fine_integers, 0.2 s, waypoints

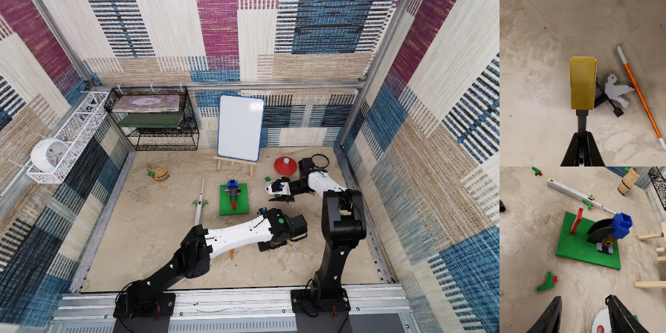R 378 -157 102, 9 85 -53, 92 13 37, 42. L 191 -133 53, 19 9 -98, 23 -97 -5, 6. Camera -107 -65 902, 62 -1 -78, -2 -100 -1
37824,-15671,10231,-13785,-19556,-11637,4207,19144,-13266,5341,-30387,-3448,-3050,612

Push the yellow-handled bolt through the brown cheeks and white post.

34313,-16092,12231,-16033,-15763,-8980,4208,19785,-11480,5541,-28498,1290,-5995,0
